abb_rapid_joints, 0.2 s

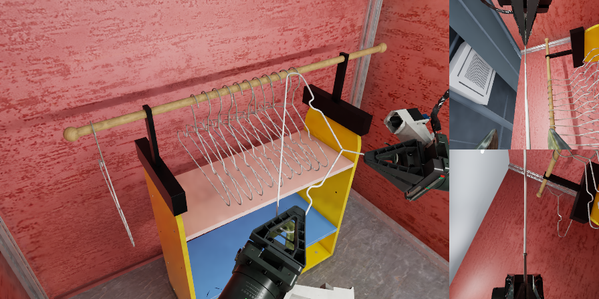R joints 39 85 129 -33 -15 72, 256 -33 641, 57 80 17, 38 -8 -92, 2. L joints -7 66 99 -7 54 87, 228 139 621, 43 -87 24, 38 -7 -92, 43. Camera -2 351 952, 73 -37 -57, -47 -88 -3
T_ROB_R: MoveAbsJ [39.2,85.4,129.0,-32.8,-15.2,72.4], vmax, fine, tool0;
T_ROB_R: g_MoveTo 2.1;
T_ROB_L: MoveAbsJ [-6.5,66.2,98.8,-7.2,54.4,86.8], vmax, fine, tool0;
T_ROB_L: g_MoveTo 42.9;

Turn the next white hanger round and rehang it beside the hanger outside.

T_ROB_R: MoveAbsJ [39.2,85.3,128.8,-32.8,-15.2,72.4], vmax, fine, tool0;
T_ROB_R: g_MoveTo 0.0;
T_ROB_L: g_MoveTo 43.6;
